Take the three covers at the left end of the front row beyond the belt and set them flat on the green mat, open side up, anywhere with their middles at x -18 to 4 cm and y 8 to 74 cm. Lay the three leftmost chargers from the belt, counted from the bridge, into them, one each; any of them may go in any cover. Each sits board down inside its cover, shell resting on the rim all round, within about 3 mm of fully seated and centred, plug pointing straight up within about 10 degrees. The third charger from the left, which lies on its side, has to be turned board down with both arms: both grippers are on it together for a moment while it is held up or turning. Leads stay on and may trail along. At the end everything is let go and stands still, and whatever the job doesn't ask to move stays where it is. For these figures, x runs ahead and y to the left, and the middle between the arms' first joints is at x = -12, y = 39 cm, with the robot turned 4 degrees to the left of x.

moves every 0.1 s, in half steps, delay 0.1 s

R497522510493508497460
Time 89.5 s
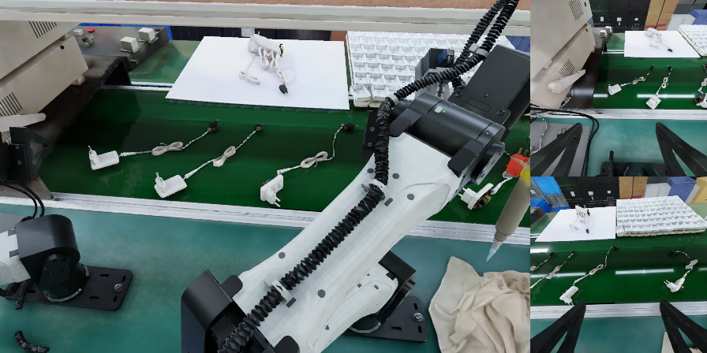C546 R547583351508554584600500491094 L406581350509551585599501488094

R496544520485516490460
R450566542479510485460
R426568556478510477467
R406542565487514469476
R411520572495528465492
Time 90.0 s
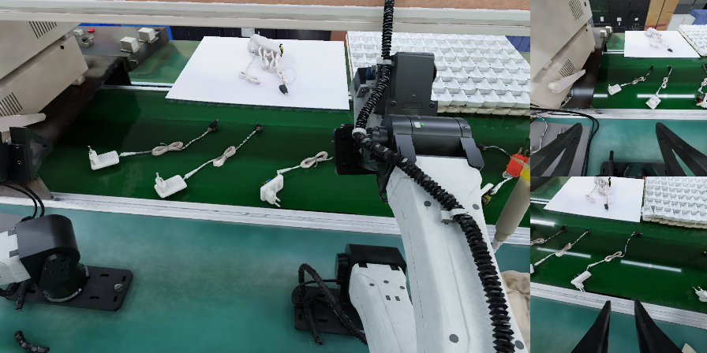C546 R528596356494569573599494514026 L406581350509551585599501488094

R419510565501538452500
R418492560509538445500
R405474567519534445500
R401474564521530445500
R399472565524526445500
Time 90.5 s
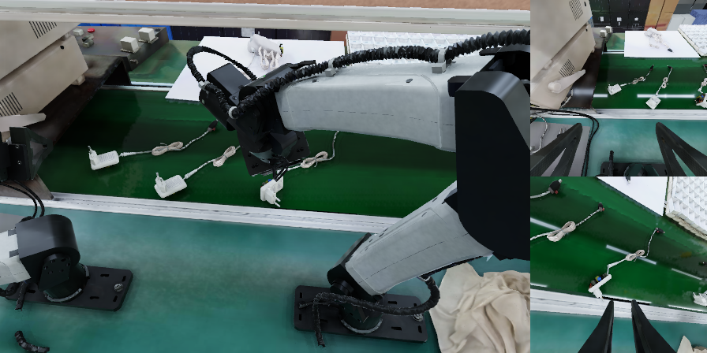C546 R499607366521577561591463516023 L406581350510551585599501488094

R397474566523520444500
R401480571517516441500
R405484575512512440500
R426490597503512446500
R448498615493510448500
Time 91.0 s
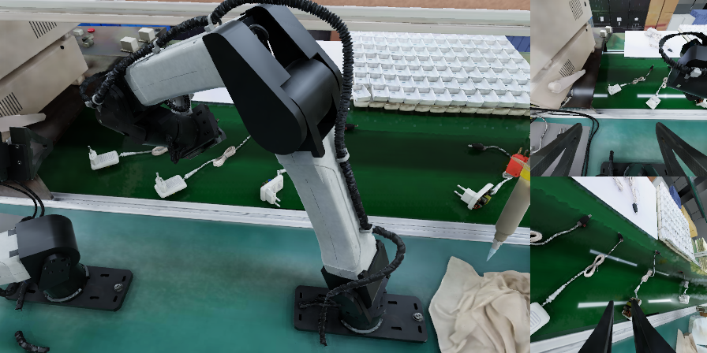C546 R468610383543564563580440506023 L406581350510551585599501488094

R499510625480512468500
R551522634467514484500
R600526630463512495500
R611530629461506507500
R619536610459498513500
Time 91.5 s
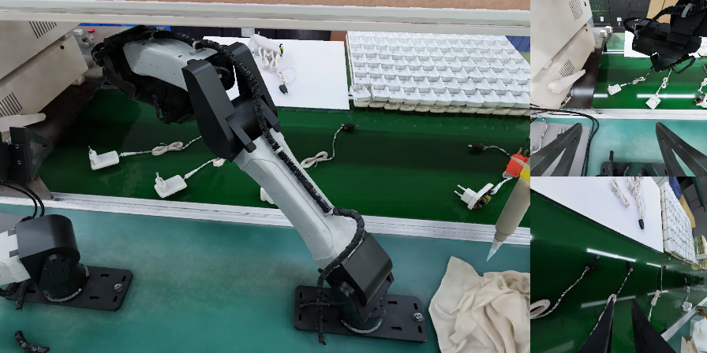C546 R466614413550569553581441501023 L406581350510551585599501488094

R613542602461492520500
R618542593465486523500
R620542590470484527500
R624524585479480532500
R627506582487478536500
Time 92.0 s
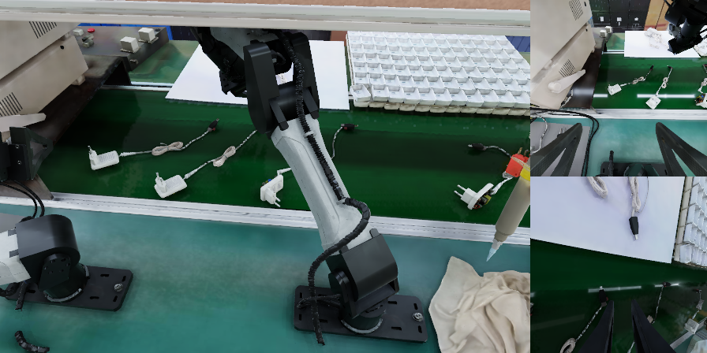C546 R494618433538585536589456509022 L406581350510551585599501488094

R629502576494476539500
R631496570498474540500
R633506559501472540500
R634514547503470541500
R637516537508470540500
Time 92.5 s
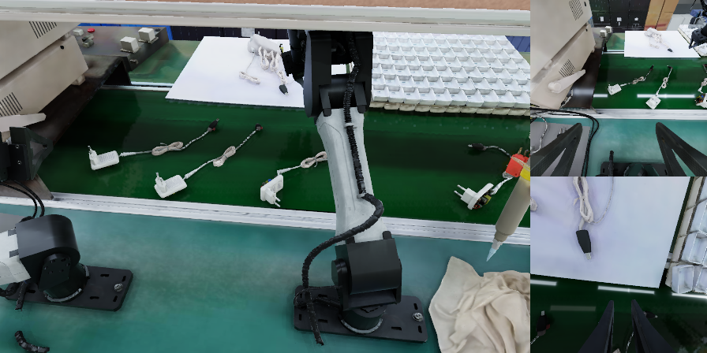C546 R525619446514593533597480516022 L406581350510551585599501488094

R643510531514472540500
R619512525515478533500
R591518518514480524500
R535534508505482517500
R493548502498482512500
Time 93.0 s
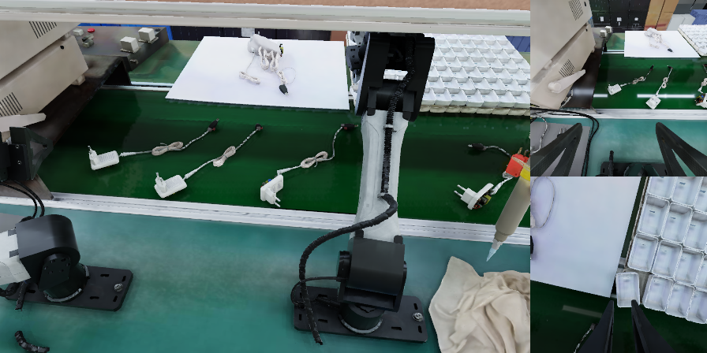C546 R557619449495591541598497520022 L406581350510551585599501488094

R473538504497486503500
R473526504497492497500
R481508508501494498500
R490494510504496501500
R498494506
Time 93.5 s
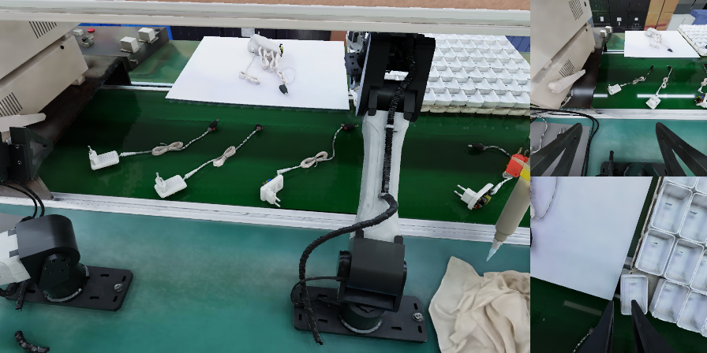C546 R554623449490592539597500525022 L406581350510551585599501488094

R501494506
R498494506
R498494506
R499496504
R499496504
R499496504
R499496504
R499496504
R499496504
R498496506
R498496506
R497498503
R497506500
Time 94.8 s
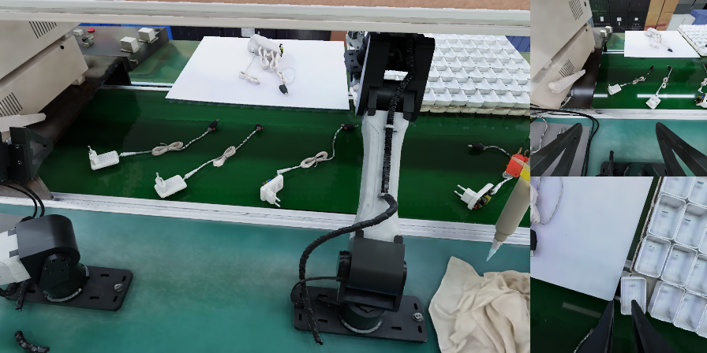C546 R554621450490591541597499525022 L406581350510551585599501488094

R497510497
R497508497
R497520503498502499500
R498528506498504496500
R499542504497506497500
R500548503497506497500
R499542502497506500500
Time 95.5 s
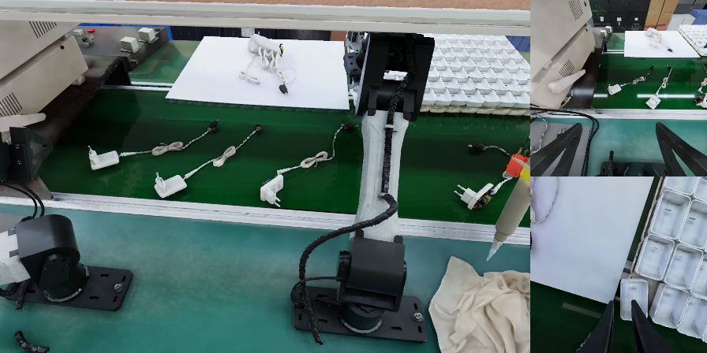C546 R554625450490591540597499525022 L406581350510551585599501488094

R502528501499504502500
R503510505
R502508504
R503508500
R503510500
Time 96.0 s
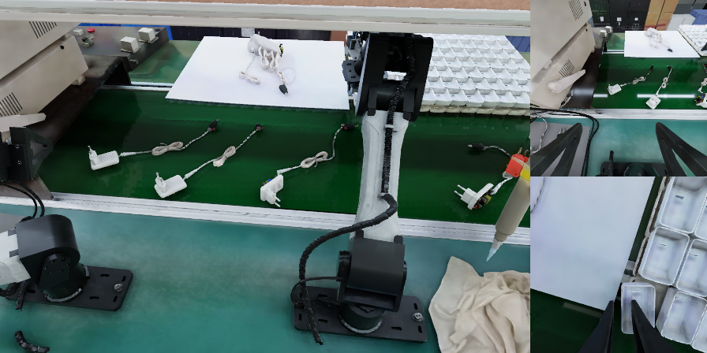C546 R554629450490591539597500525022 L406581350510551585599501488094

R503510497
R501510498
R503510497
R503510497
R503510497
R503510497
R503510497
R503510497
R503510497
R503510497498504499478
R503510497498504499478
R503504497498504499493
hold
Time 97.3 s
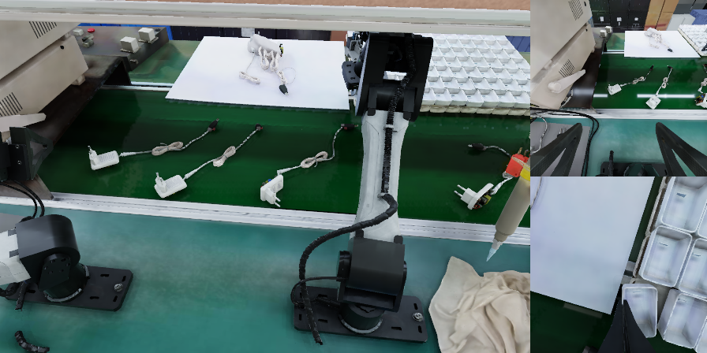C546 R554630451490591540597500524001 L406581350510551585599501488094

R501502496
R501502496
R501480486496504499499
R502458476493506499499
R473430470490504484499
R446404469490500468499
R397408465488492451499
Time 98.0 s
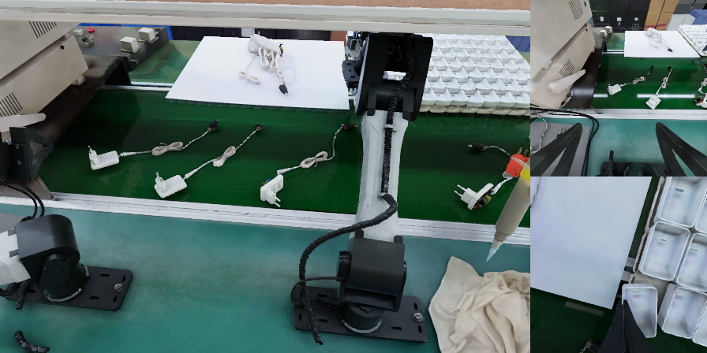C546 R553628449493593537597499522001 L406581350510551585599501488094

R359416458484484443499
R351434439482482436499
R366454424479484434499
R389454412481486431499
R403446413488486429499
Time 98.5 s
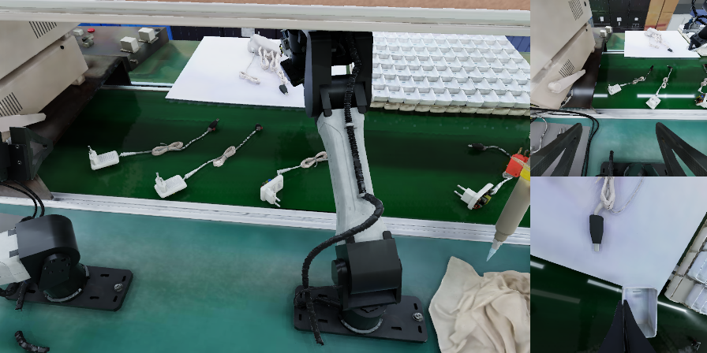C546 R518623443516594530587472541001 L406581350510551585599501488094

R410452411493484430499
R413460411496482429499
R409470406497476428499
R407472402500472428499
R406452403507470434499
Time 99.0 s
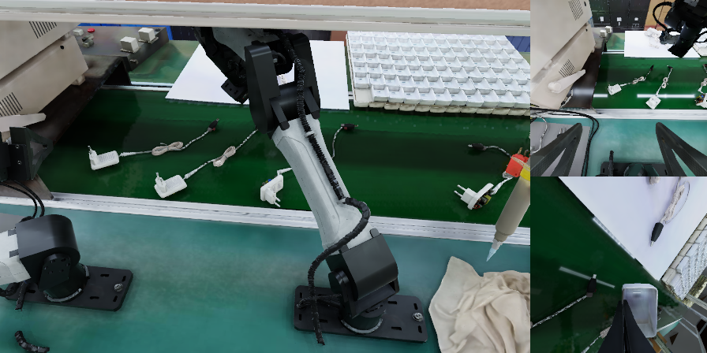C546 R489621427542584533562446557001 L406581350510551585599501488094

R406428406517468441499
R410428404520462447499
R414434399521458452499
R428428382514450457499
R429412381514444467499
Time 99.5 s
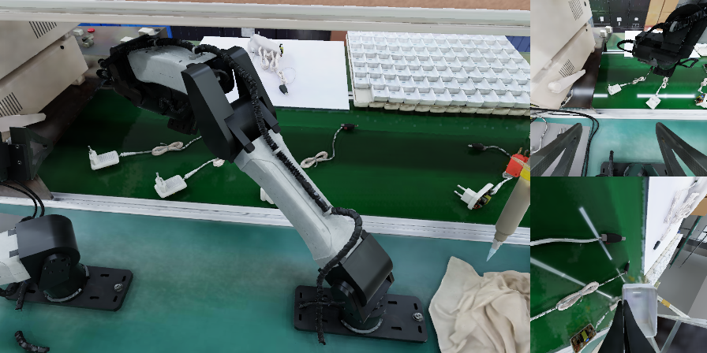C546 R464620405553568550525431568001 L406581350510551585599501488094

R449412369502438488499
R463422362489436504499
R482436377479442516499
R478448397471448526499
R481466422467454528499
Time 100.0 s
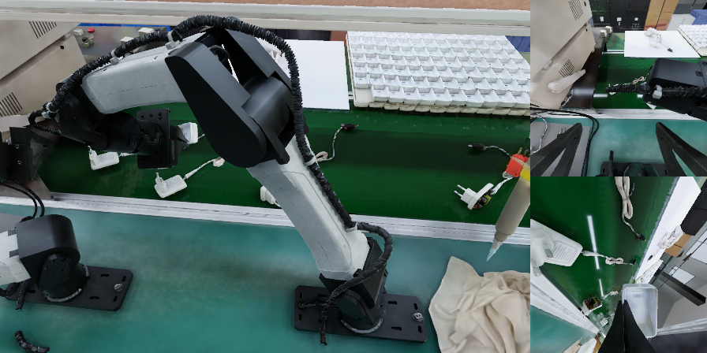C546 R456611375532571562493436577001 L406581350510551585599501488094

R483482429466458526499
R488490439464462525499
R490490443464464525499
R487488443464464528499
R485488442464464528499
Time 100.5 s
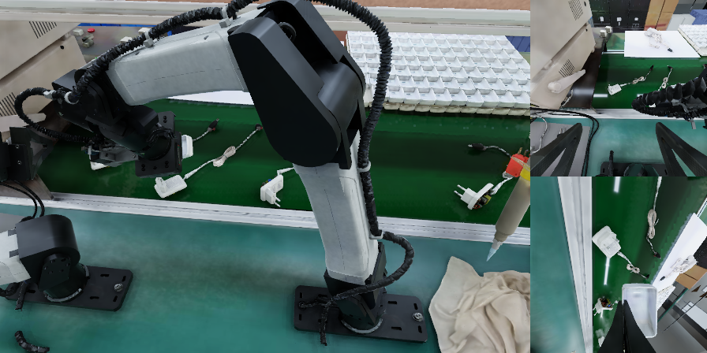C546 R455609361507587548485453587001 L406581350510551585599501488094

R487492443464466528499
R487496443464466528499
R487502440462464528499
R485502439462464528499
R479506437460462530499
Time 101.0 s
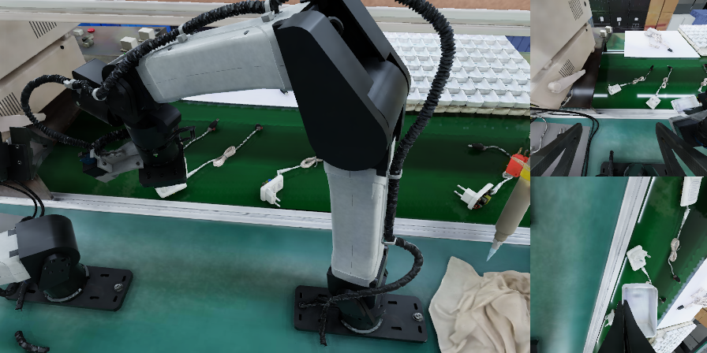C546 R453610351486596525474472592001 L406581350510551585599501488094

R476508434461462533499
R471536428455460530499
R469556424450458529499
R467572432455462527499
R468588441460466524499
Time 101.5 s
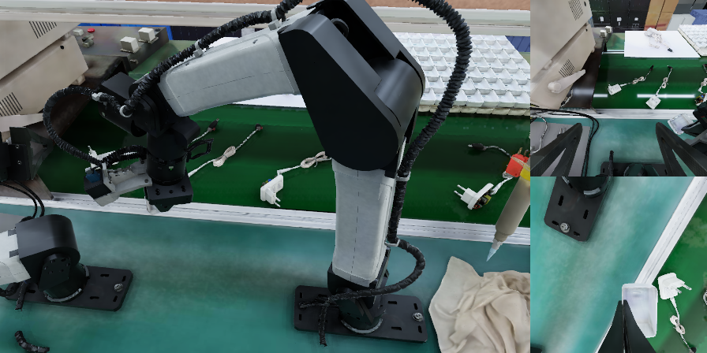C546 R451618339471595495458492590001 L406581350510551585599501488094

R479588460471476517499
R487574474481484513499
R490546490492490509499
R493530497498494506499
R494512498499496504499
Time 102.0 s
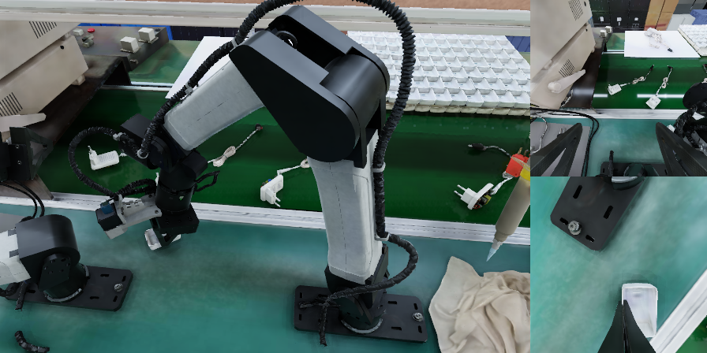C546 R449633333466592478449502586001 L406581350510551585599501488094

R498502496499496504499
R502500494
R505502491
R506502489
R508502491
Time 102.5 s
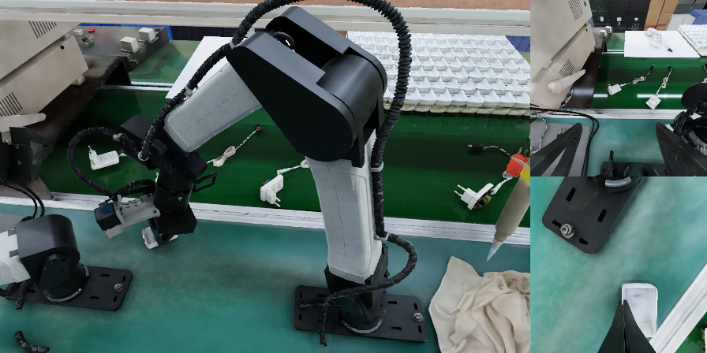C546 R448633334464591480449499586001 L406581350510551585599501488094

R508502491
R506500489
R508500491
R508500491
R508500491
R506500489
R506500489
R505500491
R505500491
R505500491
R505500491
R505500491497498500523
R503498493497498500523
R502498494497498500517
R501496496
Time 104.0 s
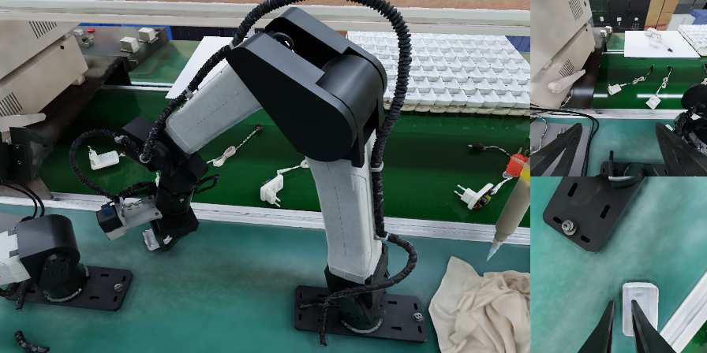C546 R448634333465591479449500586023 L406581350510551585599501488094

R501496496
R501496496
R507464498500502497500
R512430502501504493500
R509392536515520494500
R504362571528534497500
R503368595542548496500
R505388605550556492500
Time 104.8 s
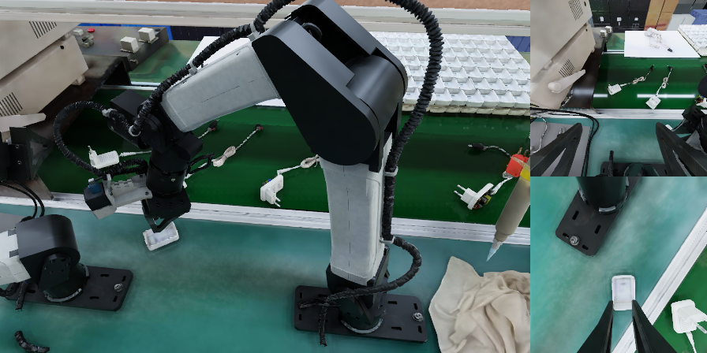C546 R446620338462592488454492589024 L406581350510551585599501488094

R506434603549558483500
R505462599549560478500
R496470597549558478500
R489478596550558479500
R493482597550558479500
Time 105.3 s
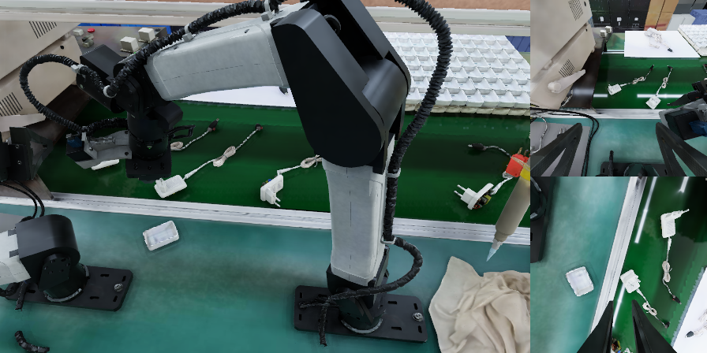C546 R442609355468592524480469593024 L406581350510551585599501488094

R497478596552560480500
R499478600555560480500
R503482601555562480500
R520494614553568476500
R535500629551574475500
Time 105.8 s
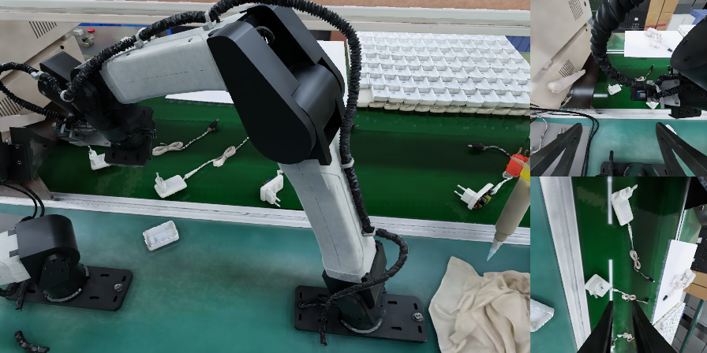C546 R436609372489583555503445584024 L406581350510551585599501488094

R553508644543576476500
R572514656539578477500
R603514659528578484500
R622514651520574488500
R635516625507566495500
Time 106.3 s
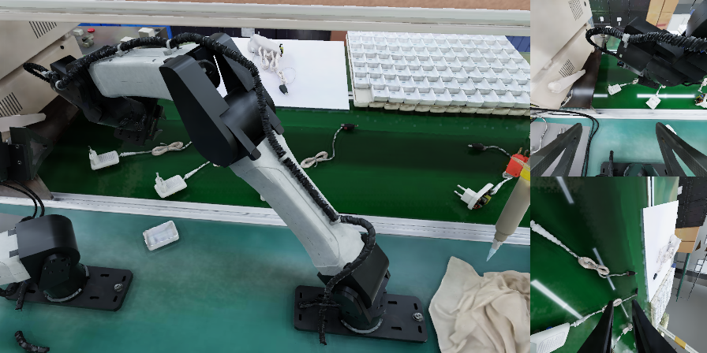C546 R440615401520572566532431565024 L406581350510551585599501488094

R636520608499560504500
R645520592492554509500
R647522583491550514500
R645518584495546522500
R639514589500544528500
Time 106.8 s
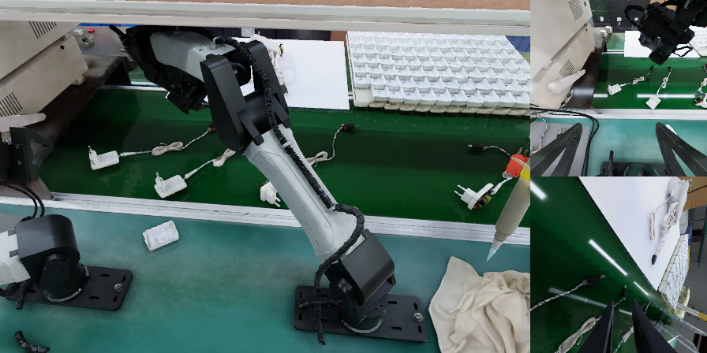C546 R466617426535575555560436549024 L406581350510551585599501488094

R640502585502540532500
R642488579505538535500
R647476570506532533500
R645456569511526534500
R646450564515524535500
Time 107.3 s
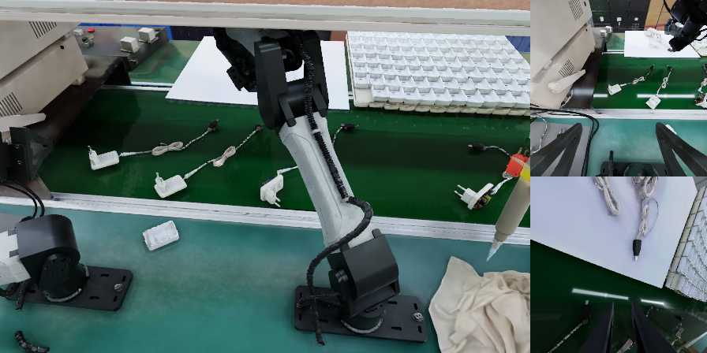C546 R497619441533584543582452532024 L406581350510551585599501488094

R647448560519524536500
R649468551517524537500
R651480545514522537500
R650486537515520538500
R650492534518520538500
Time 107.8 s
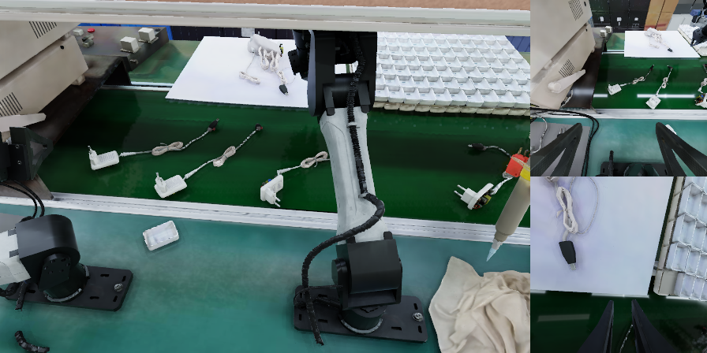C546 R531618450520589540595473512024 L406581350510551585599501488094

R654510522515520538500
R655510518517520537500
R630518515516518531500
R602526511514514524500
R547546502502504517500
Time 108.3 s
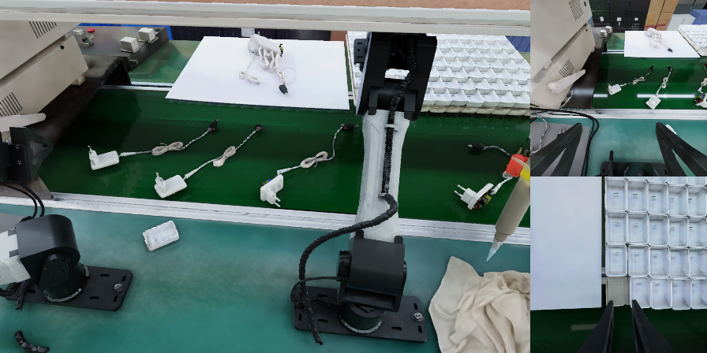C546 R565616452508588546600495492024 L406581350510551585599501488094

R506562502495498509500
R485550506495496503500
R485530509498498499500
R491510514
R496504515504500495500
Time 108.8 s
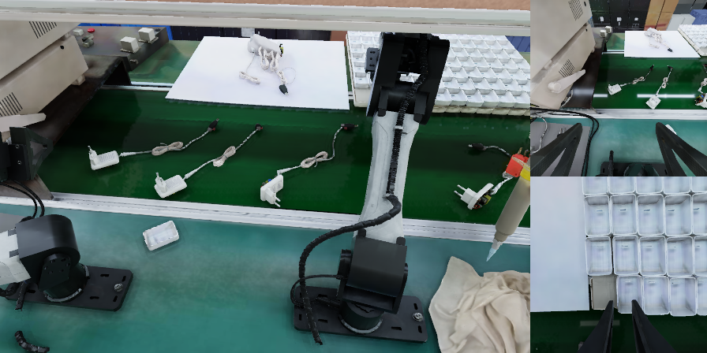C546 R569622451503590544600501491024 L406581350510551585599501488094

R498500512504502495500
R501500511504502495500
R500502510
R500498510
R500498510
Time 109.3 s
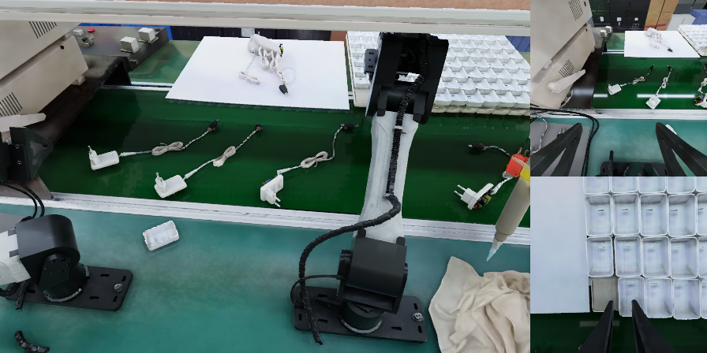C546 R569623451503590544600501491024 L406581350510551585599501488094

R500494510504502495500
R500494510504502495500
R500494510504502495500
R500494510504502495500
R500494510504502495500
R501494508
R502496507
R506496502
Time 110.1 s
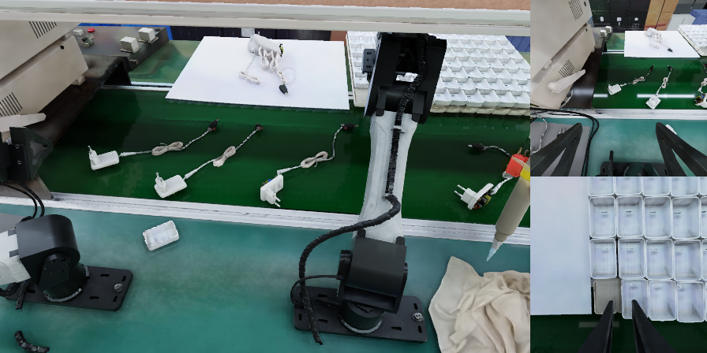C546 R567623452503589545600500492024 L406581350510551585599501488094

R509496502
R507498501
R512510502499504494500
R514524501498504493500
R509532502496504492500
R502538501495502493500
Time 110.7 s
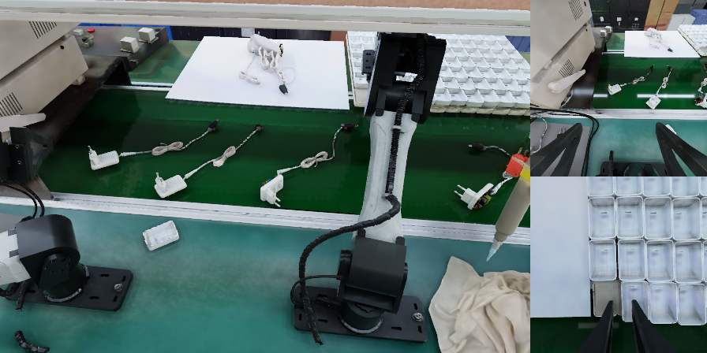C546 R568624453504589545600500492024 L406581350510551585599501488094

R500536500497500497500
R500534500499500502500
R504526498
R509508502
R507498503
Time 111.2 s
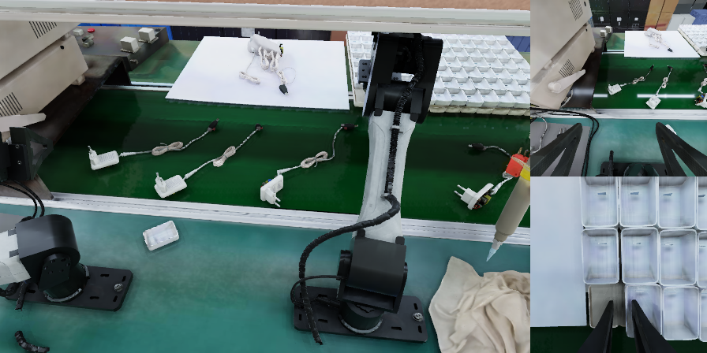C546 R567630452504590544600499492024 L406581350510551585599501488094

R508500499
R507500498
R507500498
R507500498
R507500498
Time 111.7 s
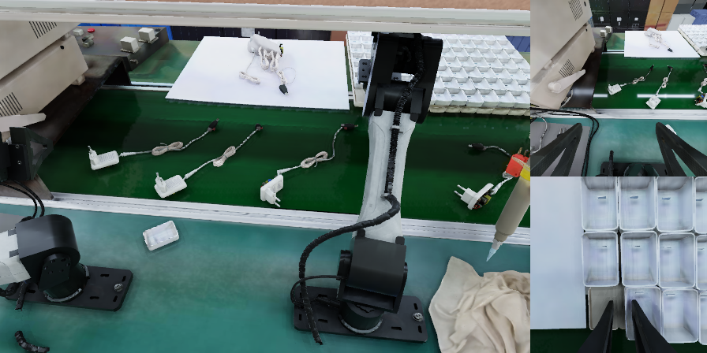C546 R567630453505589544600499492024 L406581350510551585599501488094

R508500496
R508500496
R507500498
R505500497
R505498497
R508500496
R508500496499502502476
R508500496499502502476
R505498497499502502492
R505500497
R507500495
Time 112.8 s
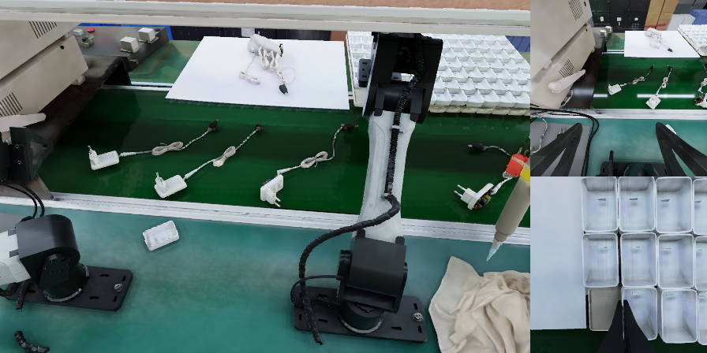C546 R567630453505589545600499492002 L406581350510551585599501488094

R507500495
R507480485494502501499
R509458476493504499499
R486422470492504488499
R461400468490504477499
R410418452478496464499
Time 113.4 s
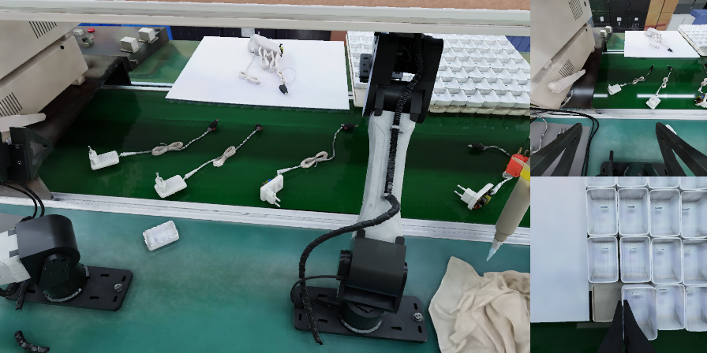C546 R566626452506590543600497492002 L406581350510551585599501488094

R365424447473488455499
R346430439472482449499
R352444429471482443499
R376456418472486439499
R393458413476486437499
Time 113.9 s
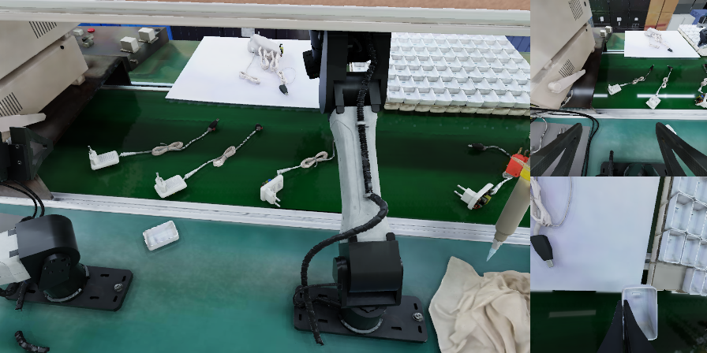C546 R532620447523591534595472512002 L406581350510551585599501488094

R401474409476484434499
R404490406476482431499
R399482405481478431499
R399482405486474429499
R402484405491470431499
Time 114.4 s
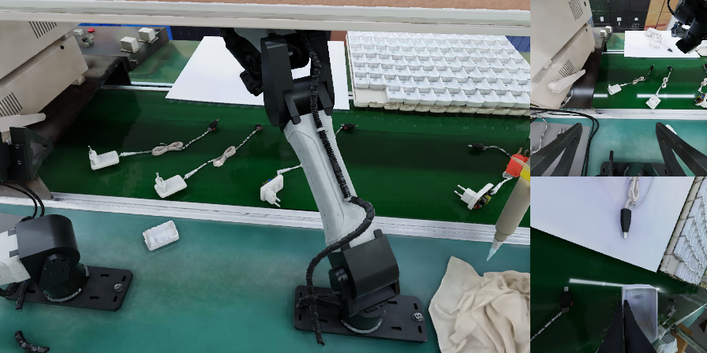C546 R500618432545583533577445533002 L406581350510551585599501488094

R406486406494466431499
R408466404504464438499
R405440405510462446499
R411434394506454451499
R416422388504446454499
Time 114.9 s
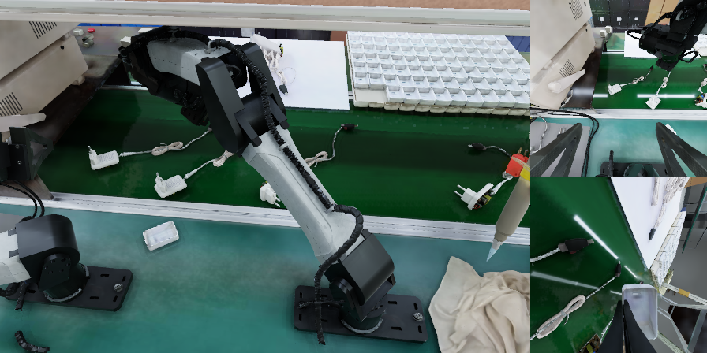C546 R470618412555568549545427551002 L406581350510551585599501488094

R446428361491442464499
R462430350482438478499
R489432352475438495499
R495438360468438510499
R503458382462444521499
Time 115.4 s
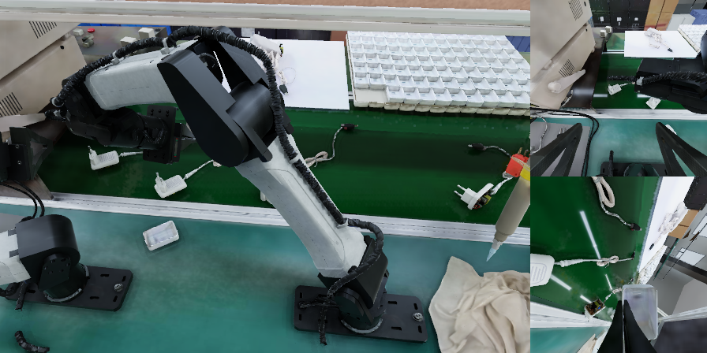C546 R459612379542567561507431572002 L406581350510551585599501488094

R504476400459448526499
R505496421457456527499
R507506431457460527499
R505514437456460529499
R502516434458460530499
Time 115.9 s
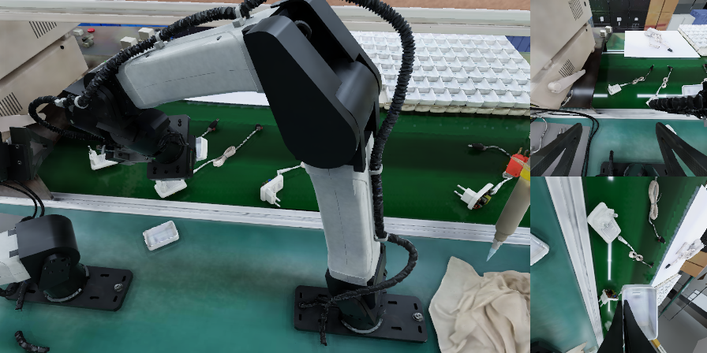C546 R462609359513586549494452587002 L406581350510551585599501488094

R502516437458462530499
R500518436458462533499
R499520435458462533499
R500522433457460534499
R498520429457460537499
